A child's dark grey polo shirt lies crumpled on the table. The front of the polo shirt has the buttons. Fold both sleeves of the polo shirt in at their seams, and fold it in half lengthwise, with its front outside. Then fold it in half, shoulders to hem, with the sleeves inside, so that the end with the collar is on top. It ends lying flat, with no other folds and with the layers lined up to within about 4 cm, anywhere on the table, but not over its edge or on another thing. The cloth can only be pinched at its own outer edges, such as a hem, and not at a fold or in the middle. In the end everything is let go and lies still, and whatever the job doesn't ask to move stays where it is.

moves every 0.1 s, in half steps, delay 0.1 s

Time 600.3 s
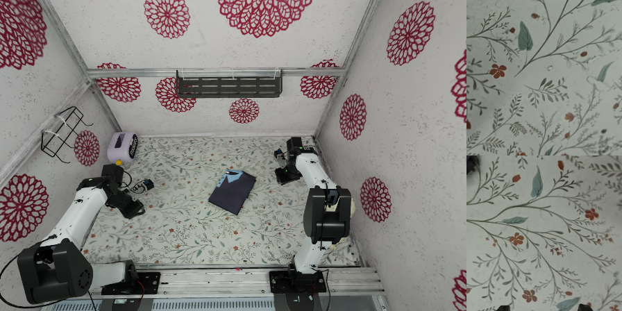C550 R553695375491597522594501535042 L404694340517596520571502430041

hold
hold
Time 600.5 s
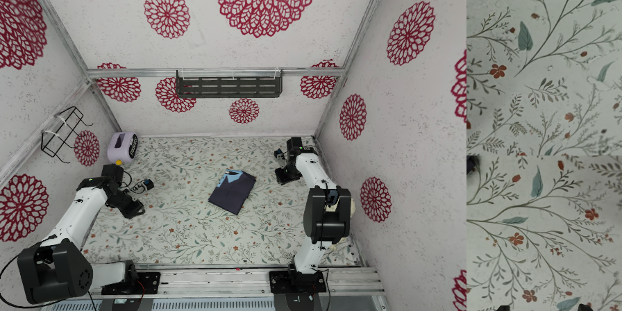C550 R553695375491597522594501535042 L404694340517596520571502430041

done
